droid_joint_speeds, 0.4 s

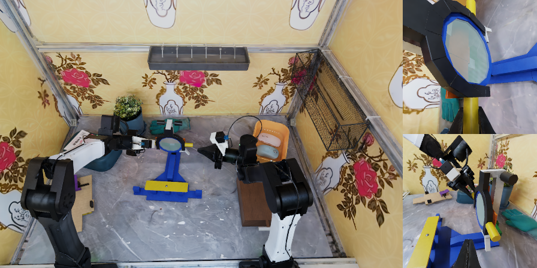R joints 10 110 49 55 -66 -5, 391 -81 180, 25 97 -5, 97 -25 0, 0. L joints -8 110 75 -13 43 87, 460 130 143, 40 -73 -55, -76 6 -64, 16. Camera -133 -62 902, 64 -2 -76, -2 -100 1

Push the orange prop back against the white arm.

[0.00, 0.00, 0.00, 0.00, 0.00, 0.00, 1.00, -0.01, -0.11, -0.14, 0.03, -0.01, -0.01, 0.90]
